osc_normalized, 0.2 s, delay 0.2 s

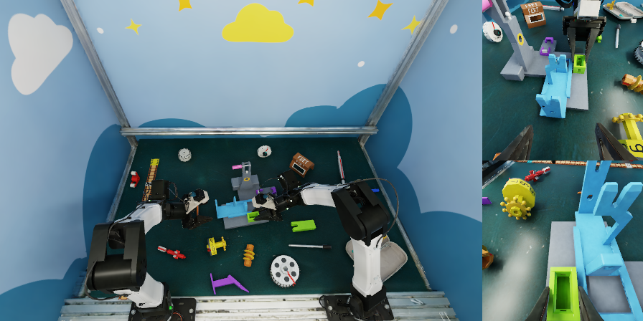R 316 -2 36, -14 83 -54, 99 17 0, 29. L 306 183 98, 27 -82 -50, -96 -29 -2, 65. Camera -112 78 906, 63 -3 -78, -2 -100 2

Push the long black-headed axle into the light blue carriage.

[-0.007, 0.014, -0.005, 0.000, 0.000, 0.000, 1.00, 0.000, 0.000, 0.000, 0.000, 0.000, 0.000, -0.44]
